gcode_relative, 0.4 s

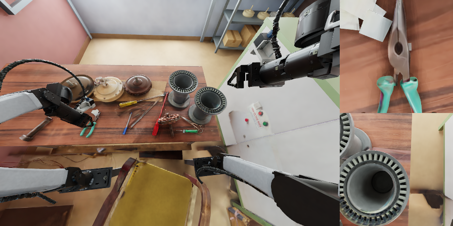R 279 -353 316, 46 1 -89, 0 -100 -2, 93. L 270 353 43, -2 1 -100, -39 -92 0, 54. Camera 53 -57 588, 41 -8 -91, -9 -99 5

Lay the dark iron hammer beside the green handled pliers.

T2 G91 G1 X0.1 Y95.9 Z27.8 A-0.6 B-0.5 C-5.1 S54.4
